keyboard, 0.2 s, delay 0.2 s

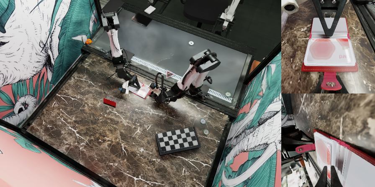R -21 1126 624, 70 59 -40, -51 81 31, 7. L 70 1137 572, -70 58 41, 50 -1 87, 21. Camera 1150, 0 89 45, 100 1 0

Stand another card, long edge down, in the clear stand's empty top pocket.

R> a1 x1 L> x6
